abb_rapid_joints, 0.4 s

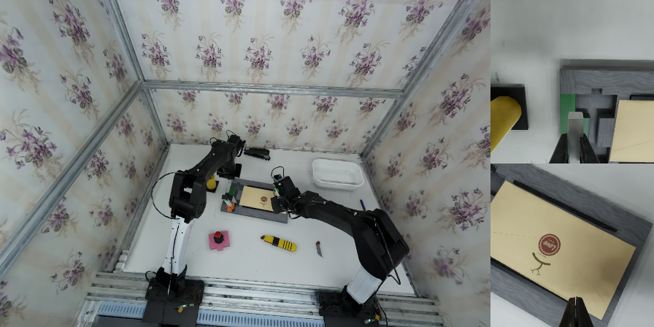R joints 37 102 64 -21 9 15, 353 -61 79, 51 19 -84, 34 -94 0, 0. L joints -19 131 116 -65 -2 -13, 464 158 86, 18 -3 -98, -9 -100 2, 12. Camera -127 58 889, 65 4 -76, 7 -100 1
T_ROB_R: MoveAbsJ [37.1,101.9,64.1,-21.2,9.0,15.3], vmax, fine, tool0;
T_ROB_R: g_MoveTo 0.0;
T_ROB_L: MoveAbsJ [-18.5,130.9,116.4,-65.2,-1.8,-13.2], vmax, fine, tool0;
T_ROB_L: g_MoveTo 11.8;

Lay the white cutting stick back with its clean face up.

T_ROB_R: MoveAbsJ [37.1,102.0,64.4,-21.2,8.9,15.3], vmax, fine, tool0;
T_ROB_L: MoveAbsJ [-20.8,133.7,114.3,-60.7,-2.5,-14.7], vmax, fine, tool0;
T_ROB_L: g_MoveTo 8.2;
